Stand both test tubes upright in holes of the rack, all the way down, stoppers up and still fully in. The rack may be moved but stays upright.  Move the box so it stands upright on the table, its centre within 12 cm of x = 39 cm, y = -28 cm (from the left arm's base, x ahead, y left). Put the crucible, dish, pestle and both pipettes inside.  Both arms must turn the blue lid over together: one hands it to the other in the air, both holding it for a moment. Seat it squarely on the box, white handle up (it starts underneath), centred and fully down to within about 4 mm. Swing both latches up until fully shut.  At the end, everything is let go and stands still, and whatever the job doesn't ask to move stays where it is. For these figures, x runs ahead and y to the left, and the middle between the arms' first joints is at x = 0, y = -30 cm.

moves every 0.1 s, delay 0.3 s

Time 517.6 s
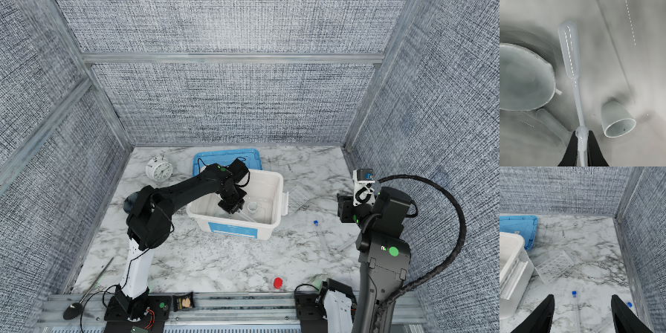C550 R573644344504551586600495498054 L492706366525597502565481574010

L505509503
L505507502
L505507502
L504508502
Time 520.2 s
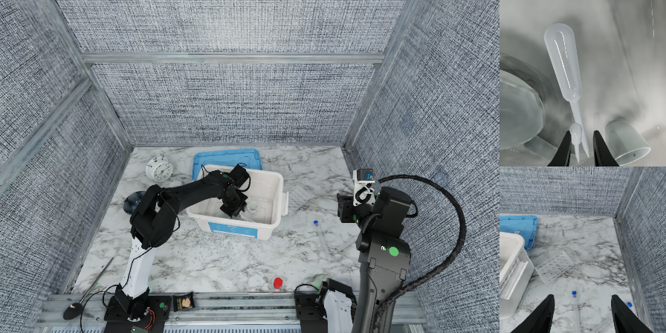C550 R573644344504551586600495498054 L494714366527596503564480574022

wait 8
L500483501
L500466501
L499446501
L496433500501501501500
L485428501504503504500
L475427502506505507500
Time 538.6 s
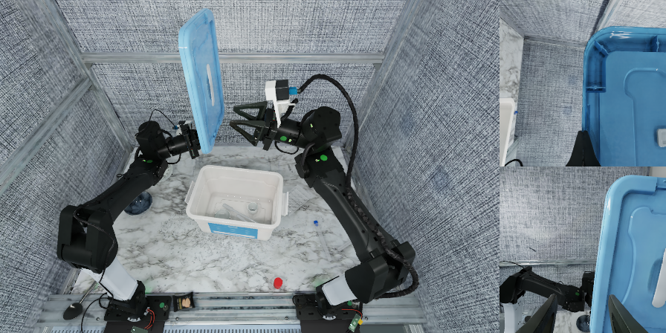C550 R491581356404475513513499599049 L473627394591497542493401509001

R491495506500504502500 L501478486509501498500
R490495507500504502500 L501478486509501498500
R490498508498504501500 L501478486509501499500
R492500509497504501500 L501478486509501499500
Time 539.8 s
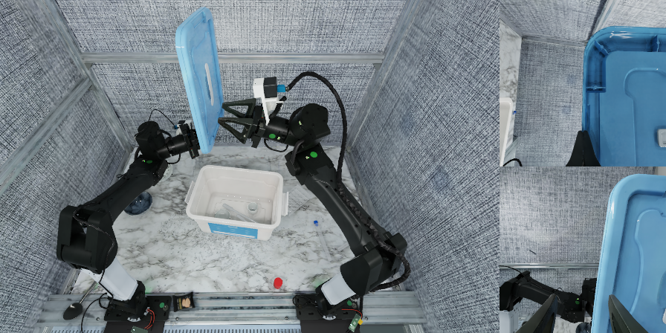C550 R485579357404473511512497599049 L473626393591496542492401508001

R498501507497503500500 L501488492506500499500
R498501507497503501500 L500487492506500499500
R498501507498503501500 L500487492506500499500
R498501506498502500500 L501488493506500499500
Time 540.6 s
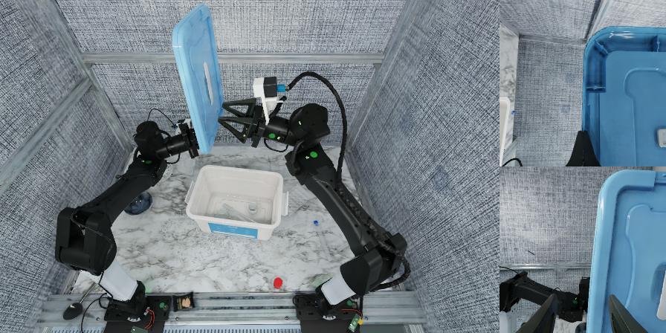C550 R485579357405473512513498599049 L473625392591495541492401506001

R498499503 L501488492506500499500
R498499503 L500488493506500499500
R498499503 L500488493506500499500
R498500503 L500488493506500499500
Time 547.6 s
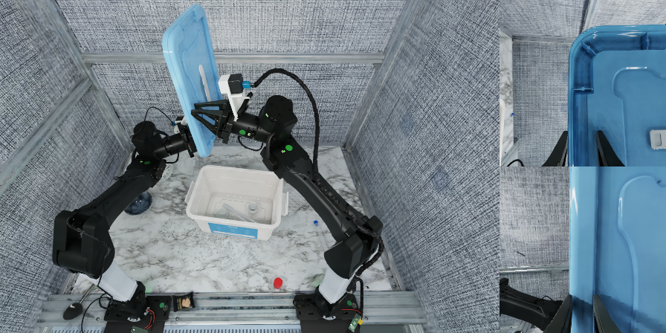C550 R468581362404476516516501599020 L474621390591492540491400499029

R504492497
R503492497
R504492497 L491502502
R503492497 L484502503
R503492497 L480503504
R503492497 L483503504
R504492497 L485503503
R504492498 L488504502
R503492498 L487506502
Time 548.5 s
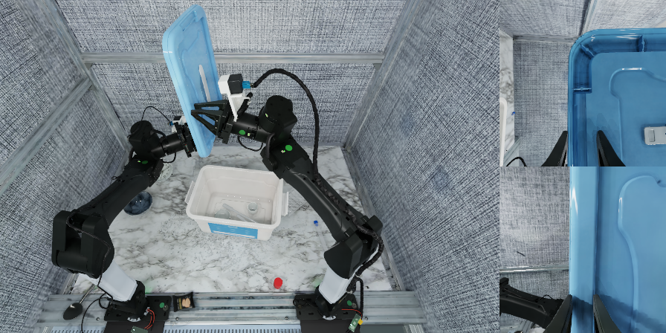C550 R468581362404476516516501599020 L471621391591492540492400499029

R503493497 L486506503
R504492497 L487507503
R503492498 L488507503
R503493498 L489508503
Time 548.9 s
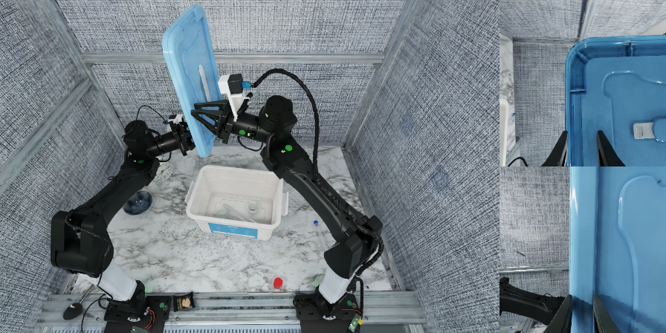C550 R468581362404476516516501599020 L467620391591491540491400498029

R503492497 L491508503497500500500
R504492497 L494508503497500500500
R503492497 L496508503497500500500
R503492498 L496509503496500500500
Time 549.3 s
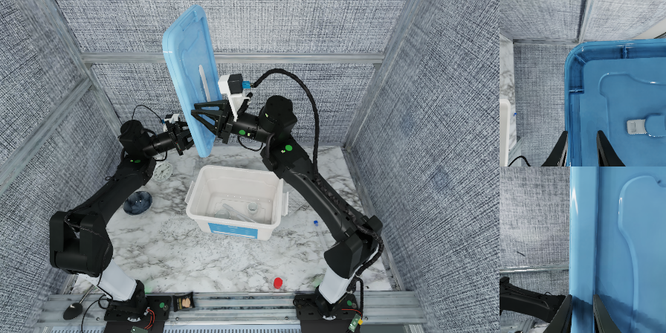C550 R468581362404476516516501599020 L464620392591491540491400497029

R503493498 L496509504496499500500
R503493498 L496509504496499500500
R503492498 L496509504496499500500
R503493498 L496509504496499500500
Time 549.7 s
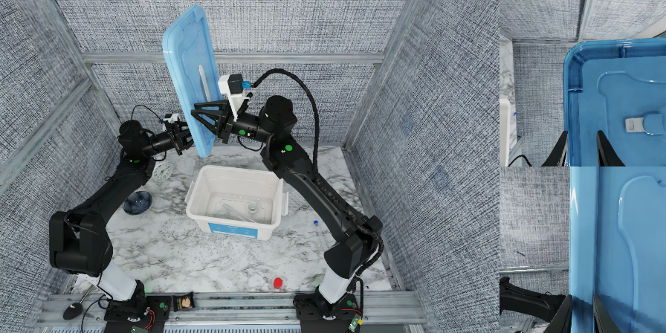C550 R468581362404476516516501599020 L464620391591491539491400497029

R503492497 L496509504496499500500
R503492497 L496509504496499500500
R503492498 L496509503496500500500
R503492498 L496509503496500500500
R503492498 L496508503497500500500
R504492497 L497507503
R503493498 L497507503
R503493498 L497507504
R503493498 L497507504497499501500
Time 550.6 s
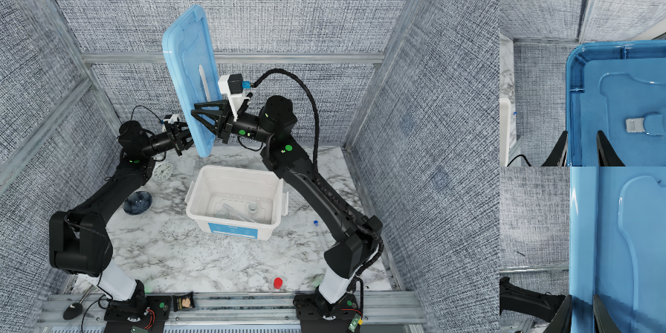C550 R468581362404476516516501599020 L464620391591491539491400498029

R503492497 L498506504
R503493497 L499506503
R503493498 L499506503
R503493498 L499506503
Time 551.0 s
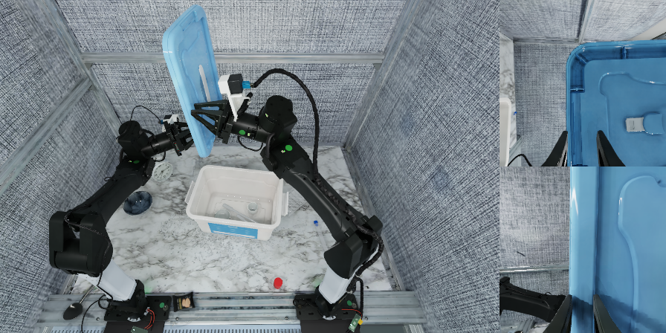C550 R468581362404476516516501599020 L463620391591491539491400498029

R503493498 L499506503
R503493498 L499506503
R503493497 L499505503
R503493498 L499504502
R503494498 L499502502
R502495498 L499501502
R502496498
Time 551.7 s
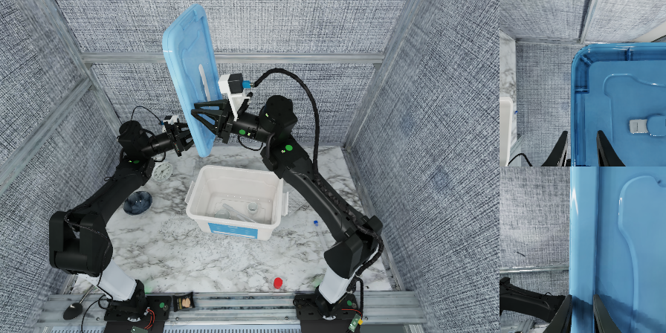C550 R468580362404475516516501599020 L463621392591492540491400500029

R502496498
R502496498
R501496497
R502496497
R502496498
R502496498
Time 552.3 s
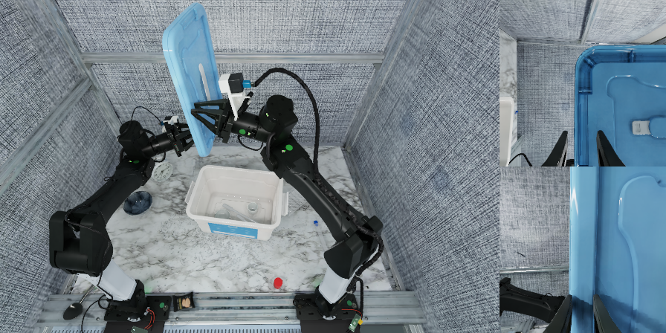C550 R468580362404475516516501599021 L463622392591493540492400501029

R502496498 L500498499
R502496498 L500498499
R502496498 L500498499
R503506495500499495490 L486501501503500501500
R504516492499499490490 L471504503505500503500
R504516492499499490490 L472504502505500503500
R508524488499499485490 L481510497510500507500
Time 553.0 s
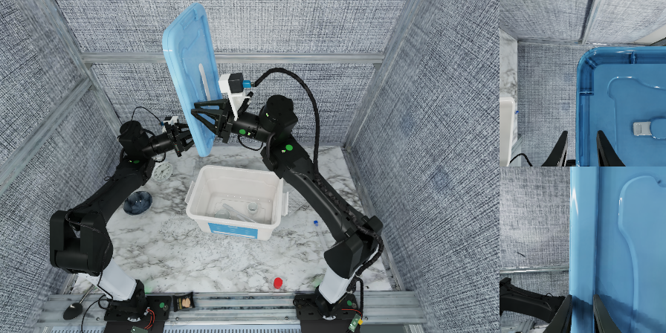C550 R468580362404475516516501599021 L463622392591493540492400501029

R512529483500500481490 L492514489515502511500
R515536480500499477490 L494519486519502515500
R516541479499499475490 L492521484520501517500
R516544480498499473490 L490518482522500518500
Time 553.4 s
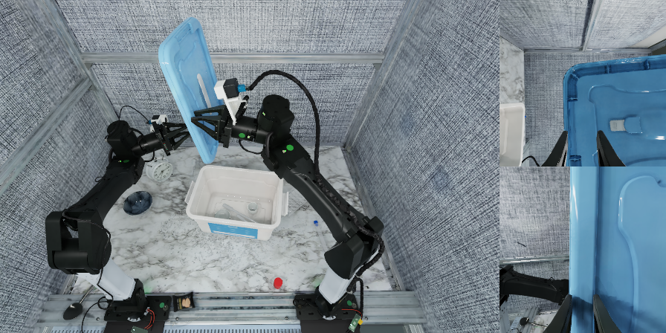C550 R468587361402487515515503599021 L453624394590494543496400495029

R515547480498499473490 L490514479524500518500
R516549480498499472490 L491513478524500518500
R515552480497499472490 L491515479524500518500
R515553480496498471490 L491518480524500518500
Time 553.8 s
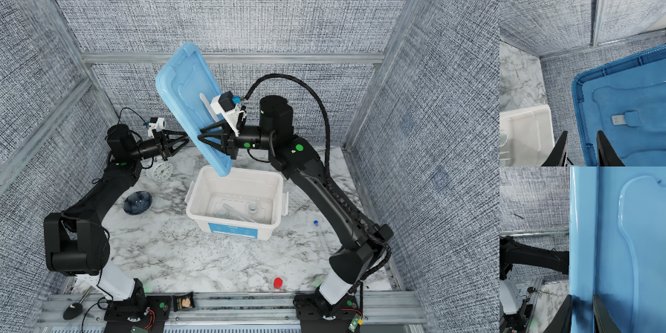C550 R470598357402510515515503599020 L450632393590501543512403478029

R512555480496497471490 L491520480523500518500
R511559481495497471490 L491523479524500518471
R511563482494497470490 L492524479524500518471
R512563482493498470490 L492527478525500518487
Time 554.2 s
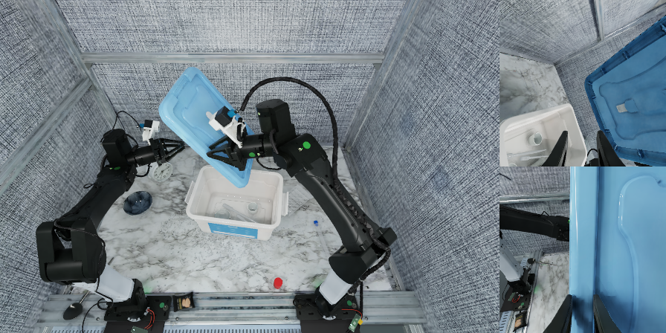C550 R475609353407534516518501598020 L446637389589507545528414458029

R513559482494498470490 L492529479525499518500
R514556481494498471490 L492532479526499518500
R515554481494498471490 L492534479527499518500
R516553482494498472490 L493533480528499517500
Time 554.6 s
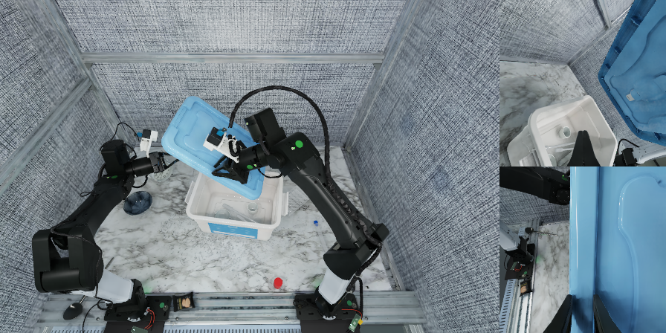C550 R477625349419558513517501599020 L443647384587513548542430442000

R516551482494498472490 L493532481528499516500
R514541485495498478490 L495520486524499513500
R515540485494498478490 L496519487524499512500
R515541485494498478490 L496520486525499513500
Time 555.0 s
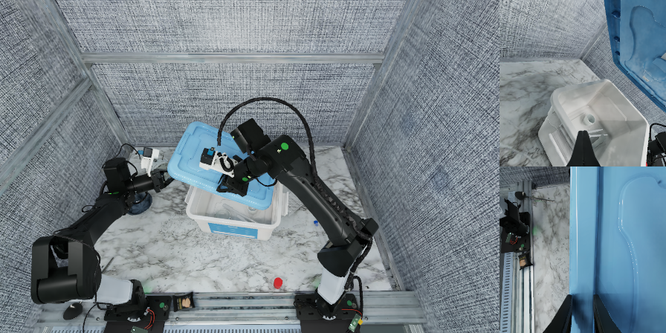C550 R479639345436577510517501599020 L441661377584517551552449432000

R515540485494498479490 L496519486522500511500
R514546485493498481490 L495522486523500512500
R515552485493499482490 L495523487525500512500
R514549487494499485490 L497524487521500511500
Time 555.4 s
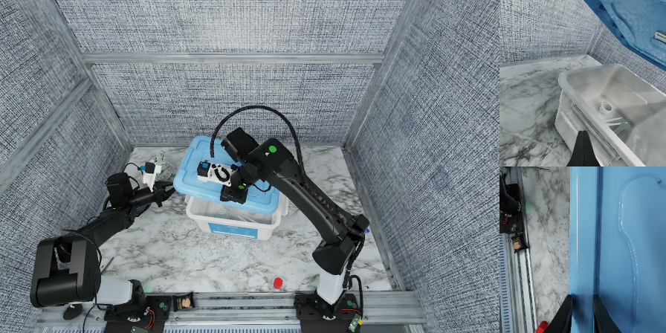C550 R481647343450586509516499599020 L439672373582518555557467425000

R510534489496499491490 L497526490518499509500
R506519492499499496490 L498521494516499508500
R506512493 L498520495514499506500
R507509491 L498516496512500505500
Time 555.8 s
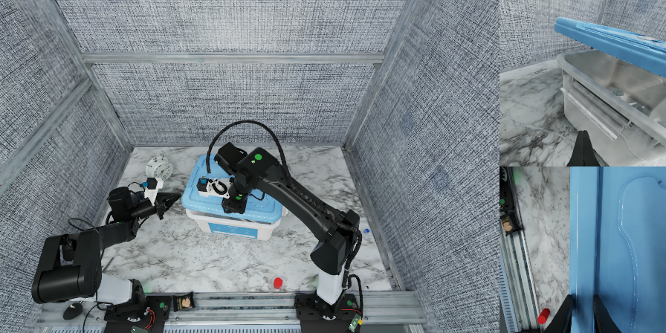C550 R483660341464593504516502599020 L438681368580517557560484421000

R508507490 L498511496511500505500
R508505489498499498490 L499504497509500503500
R509504489498499497490 L501504496507500502500
R509503488497499497490 L501506496504500501500
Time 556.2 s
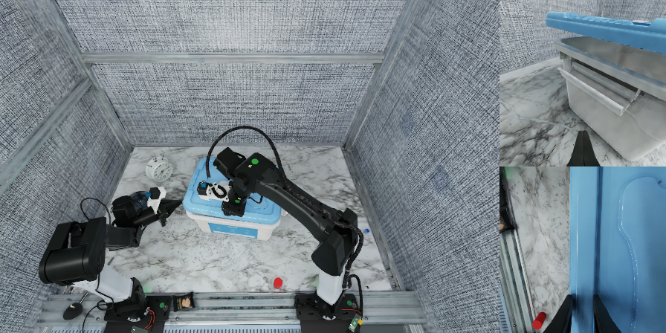C550 R483666342465594504516501599020 L437690367579516560561496421000

R510503487497499497490 L501508496
R510503487497499497490 L501508496
R510503487497499497490 L501509496
R510503487497499497490 L501510496
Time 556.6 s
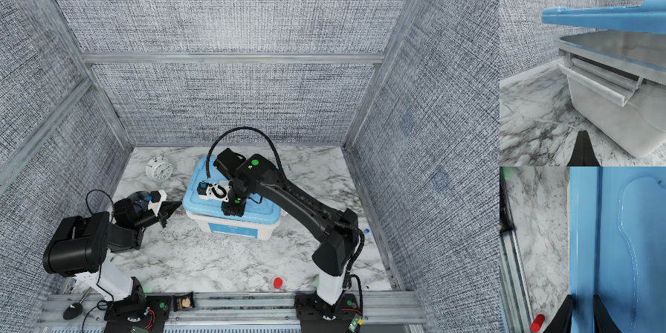C550 R482666342465593505516501599021 L436692367578514560561502421000

R510502487497499497490 L501507496
R510503487497499497490 L501503496
R510503487497499497490 L501500496
R510503487497499497490 L501501496
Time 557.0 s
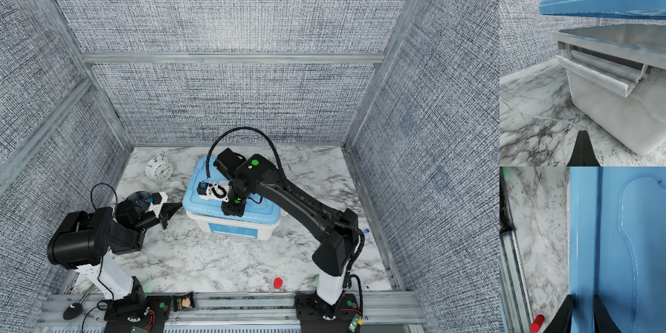C550 R482666342464593505516500599021 L436695367578514560561502421000

R510502486497499497490 L501502495
R510502486497499496490 L501502495
R509502488497499497490 L501502495
R509503490497499497490 L501502495
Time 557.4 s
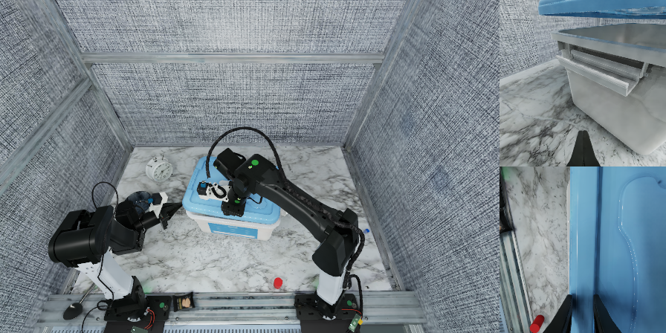C550 R482666342464593505516500599021 L436695367578513561561504421000

R509503490497500497490 L501502495
R509503490497500497490 L501502495
R509502491497500497490 L501502495
R509502491497500497490 L501501497
R509502491497500497490
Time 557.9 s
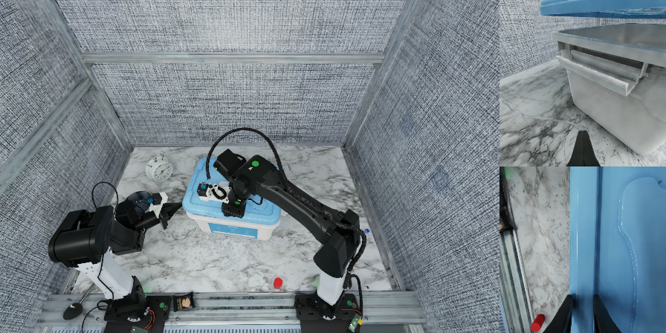C550 R483666341464593505515500599021 L436695367578513561561504421000

R509502491497500497490
R509502491497500497490
R509502491497500497490
R508503491497500497490
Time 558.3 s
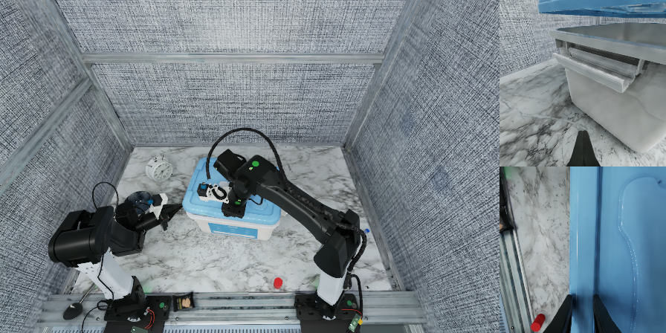C550 R483666341464593505515500599021 L437695366578514561561503421000

R507503493497499497490
R504503495498500498490
R502502497
R501502498
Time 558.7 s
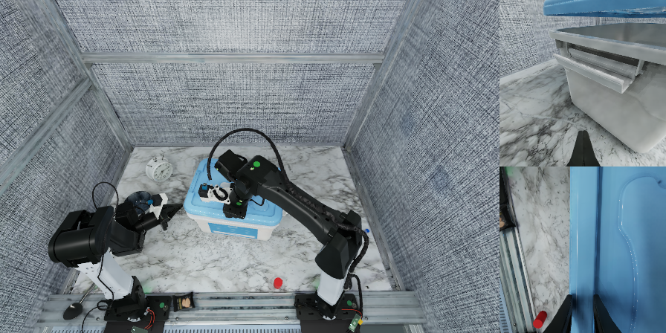C550 R484666340465594504515501599021 L437695366578513561561504421000

R501502498
R501502498
R501502498
R501502498
R501502498
R501502498
R501501498
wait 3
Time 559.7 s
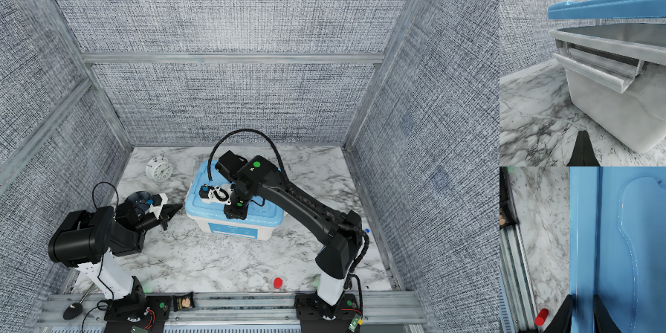C550 R485666339467594503515502599021 L437695366578513561561503421000

R498504499501499499490
R495509499502499499490
R495512499
R495512502
R495507505503501502490
R496507505
R497508504
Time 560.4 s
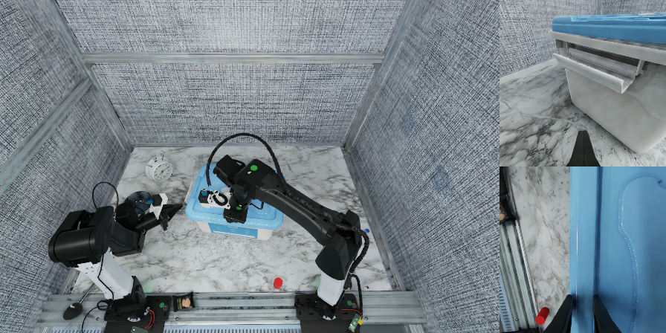C550 R485669337469595502514502599021 L437695366578513561561503421000

R497509504
R498510502
R498510502
R498509501
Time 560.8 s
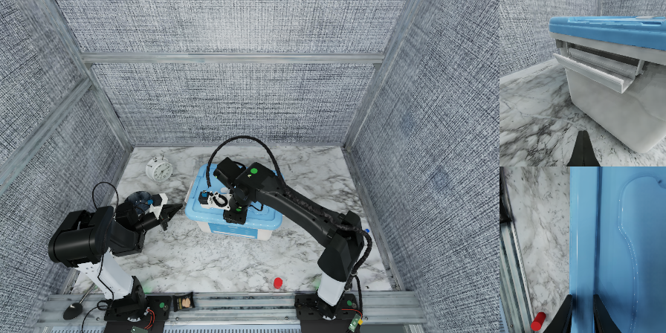C550 R484671338468595505514500599020 L437695366578513561561503421000

R498507500
R499506500
R499505499
R499505499
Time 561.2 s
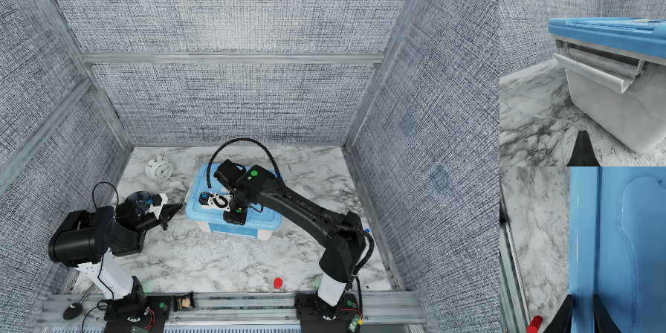C550 R484673339467594506514498599020 L437695366578513561561503421000

R499504499
R499504499
R499504499
R499504499
R499504499
R499504499
R499504499
R499504499
R499503499
R499503499
R499502499498500500523 L507499499
R499500499498500500523 L514499498
R499500499498500500519 L522498497
L526495497
L522494499
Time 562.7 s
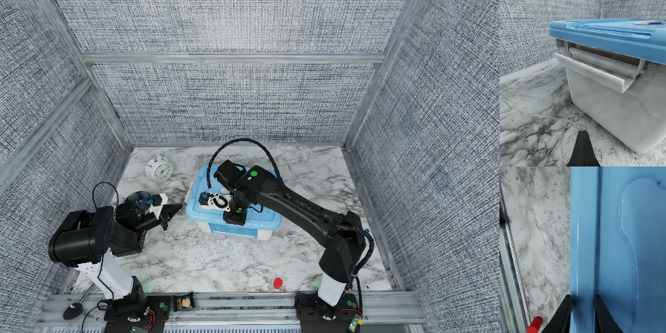C550 R484673339467594506514499599032 L437695366578514561561503421000

L517493501502498500500
R500488501 L508494504502497500500
R500474501 L502495504502497500500
R504462501501500500500 L499495503502498500500
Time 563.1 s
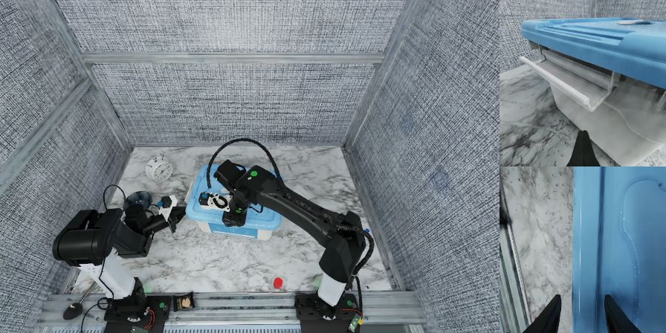C550 R484673338467594505514499599042 L446696364580515559559502419000

R511458498501501500500 L499495502
R514470496 L500495501
R527483495502502500500 L500496501
R539494496505504502500 L500497501
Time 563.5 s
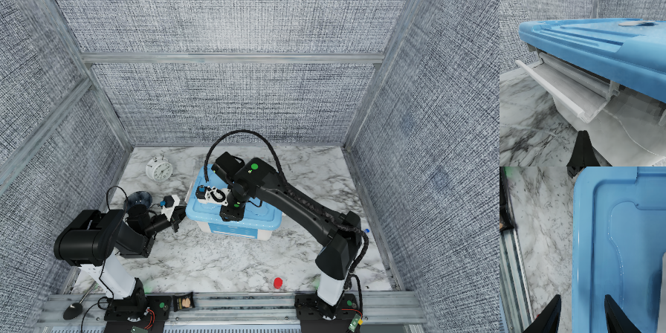C550 R482664339464593507514498599042 L447695364578515560561502420000

R548495497508505505500 L500497501
R546485500513504509500 L500497501
R541482504516503512500 L500497501
R539488505515502511500 L500497501
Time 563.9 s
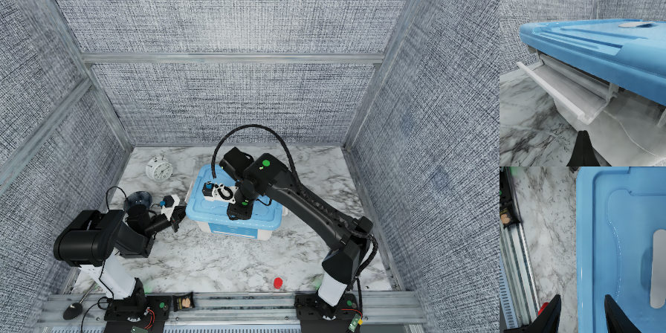C550 R490660337465594508518498598042 L447695364578515560561503421000

R539491505515502510460 L500497501
R538491505515501510460 L500497501
R537490505516501510479 L500498501
R537493505516501511500
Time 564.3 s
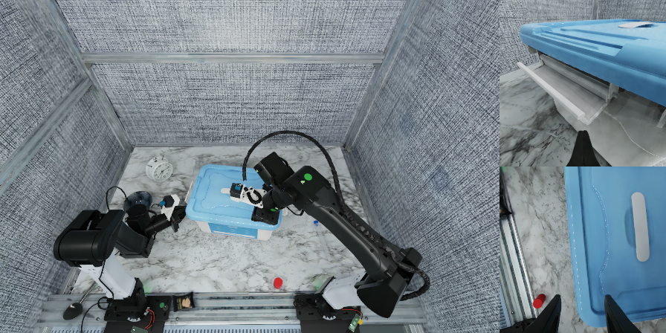C550 R506656335458589520525490596032 L447695364578514560561503421000

R537496505516501512500
R535498505515500512500
R531503507515500513500
R528509509515499515500
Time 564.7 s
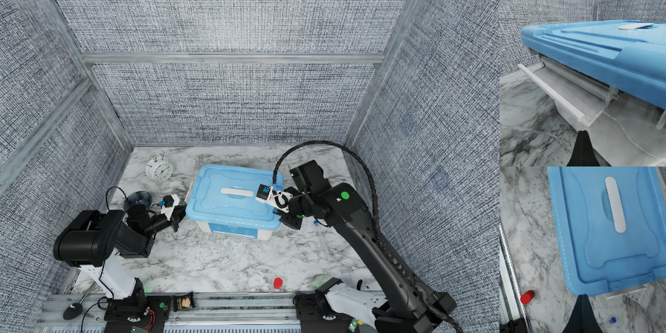C550 R519655335453582532532482593000 L447694364578514561561503421000

R520511509513498514500
R514515511512497515500
R509518513513497516500
R507520513511497515500
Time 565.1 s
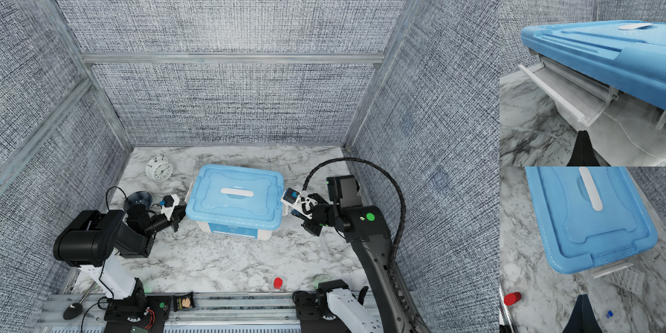C550 R535659336447571546546479586000 L447694364578514561561503421000

R504523514511498515500
R500522517511498515500
R500527517510500515500
R501528519509501516500
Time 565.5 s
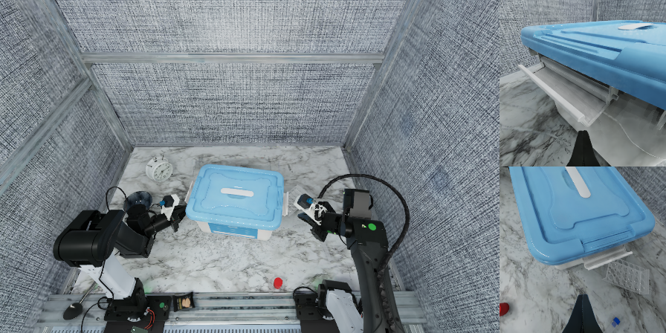C550 R540668338439561551553483583000 L447694364578514561561503421000

R501529521508503516500
R501529522507503516500
R499522521508503514500
R498514520509503512500
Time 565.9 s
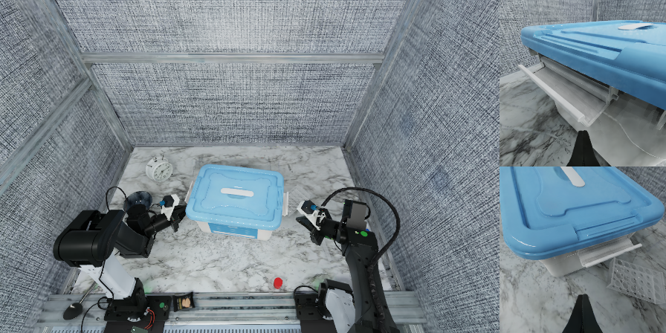C550 R541681342432550554556489582000 L447694364578514561561503421000

R497509519510503511500
R496508518510503510500
R497502514509502507500
R490493511509500504500
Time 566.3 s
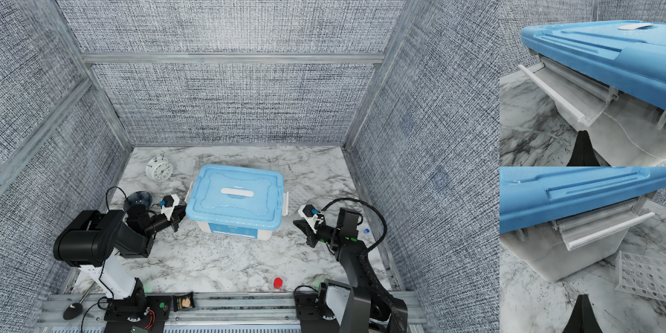C550 R541693346428541556561500579000 L447694364578514561561503421000

R486485510510499502500
R483490507507499501500
R487496505504502500500
R492499505503504500500
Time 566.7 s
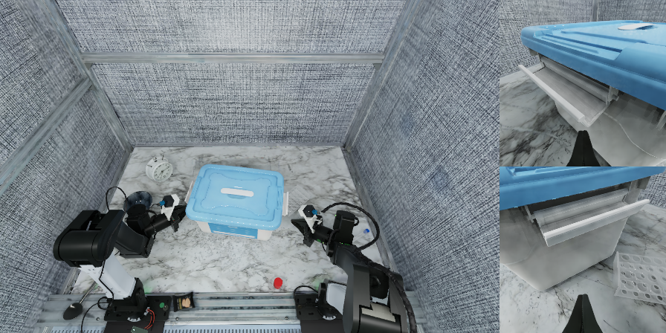C550 R539696349426534559563502578000 L447694364578514561561503421000

R495499505503504499500
R496499506503504499500
R495499506503503499500
R494499505503503499500
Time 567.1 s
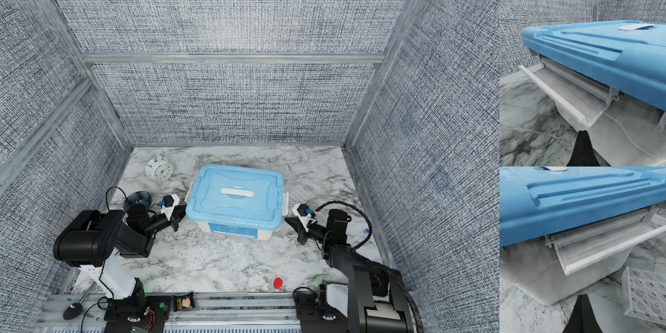C550 R533695350424531557561501579000 L447694364578514561561503421000

R497499504503503499500
R499499503503503499500
R502500503503504499500
R502500502503503499500
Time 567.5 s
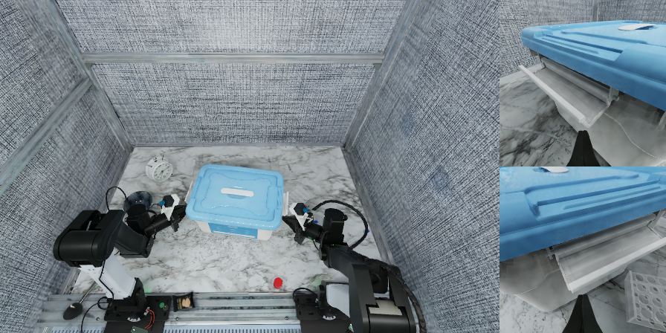C550 R531695351424531557561502579000 L447694364578514561561503421000

R502500502503502499500
R501500502503502499500
R501500502503502499500
R501499502503502499500
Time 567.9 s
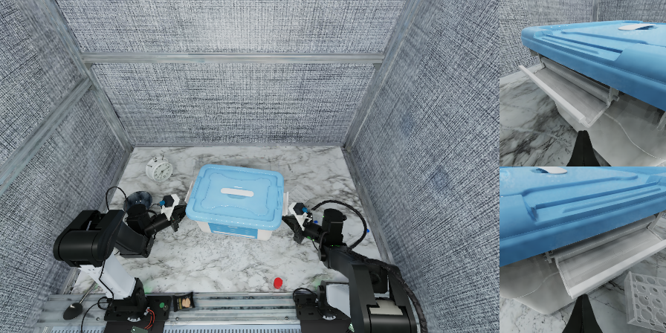C550 R531695351425531558562502579000 L447694364578514561561503421000

R501499501503502499500
R501499501503502498500
R501500501503502498500
R501499501503502498500
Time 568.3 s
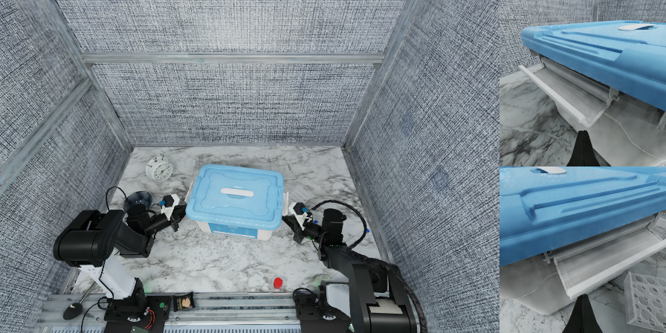C550 R531695351425531559562502578000 L447694364578514561561503421000

R502500501503502499500
R502499501503502499500
R501494501503501499500 L500495500
R501489500503501499500 L500490501
R502483500503502499500 L499484501
R502479502503501499500 L499482501
R503477503 L498484500497500500500
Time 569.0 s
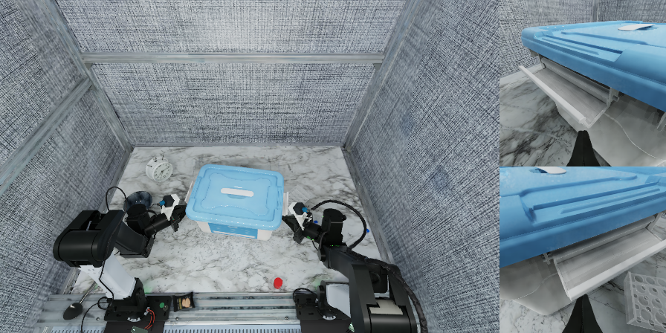C550 R531694351425531559562501578000 L447694365578513561561504421000

R504479503 L497483500
R505476502 L497478500
R506471503505500499500 L497477500
R506468504507499499500 L498480498500503499500
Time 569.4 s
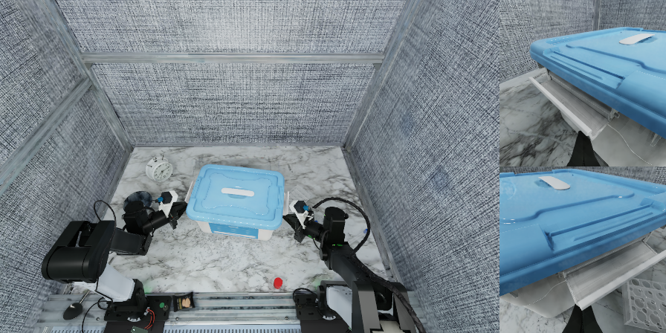C550 R531690350426531559563501578000 L446689365577514562562504422000

R504466504509498499500 L498486496498503499500
R502468502508497499500 L497490496496503500500
R502474500506497499500 L496490497496502500500
R503481499504498499500 L497491497497502500500
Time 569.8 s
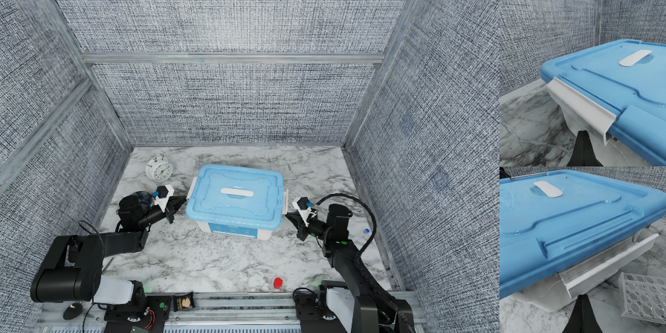C550 R533686351428534560565504576000 L445680366577512563562506422000

R503485499503499499500 L498494496497502500500
R501489500503499499500 L499499496497502500500
R501490501504499499500 L499501497497502500500
R496492502504499499500 L506502497
